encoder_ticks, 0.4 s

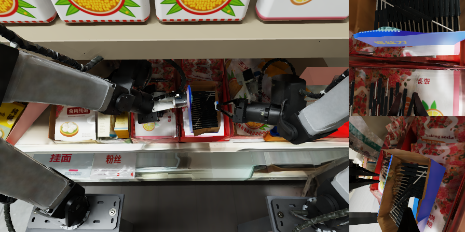R joints 16 103 19 51 -39 23, 291 -85 94, 44 79 -43, 46 -61 -64, 0. L joints -27 91 34 2 14 60, 291 88 85, 39 -46 -80, -91 -9 -40, 17. Camera -58 46 595, 53 1 -85, 1 -100 -1
2230,3222,2262,2625,1602,2304,0,1741,3082,2439,2067,2204,2727,17

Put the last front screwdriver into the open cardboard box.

2234,3214,2265,2600,1614,2307,0,1768,3090,2422,2056,2231,2874,17
